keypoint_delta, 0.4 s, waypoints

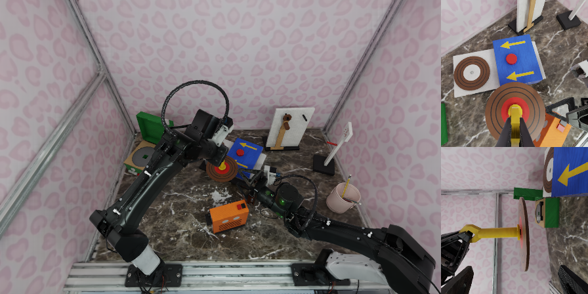R 74 643 381, -75 3 66, 2 100 -3, 92. L 4 554 433, 42 76 50, 78 -1 -63, 8. Camera 887, 0 77 64, 100 0 0

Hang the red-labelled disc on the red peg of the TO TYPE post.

R497490500504486498499495505 L500500500495499506507499496
